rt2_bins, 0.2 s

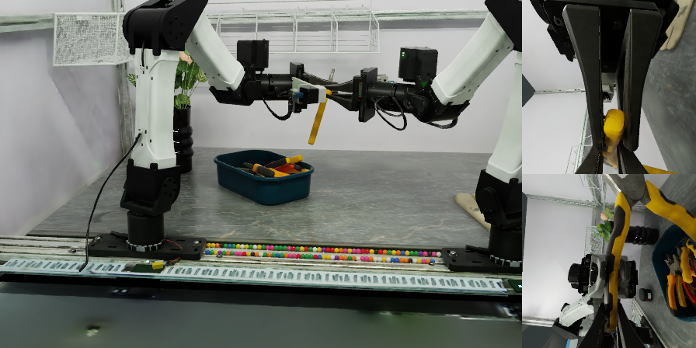R 296 -16 241, 42 91 3, 9 -1 -100, 13. L 342 -19 243, 25 -97 -2, 3 2 -100, 14. Camera -854 29 394, 96 8 -28, 9 -100 0

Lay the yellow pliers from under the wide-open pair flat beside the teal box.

0 127 128 128 128 127 129 255 129 129 127 128 129 128 173
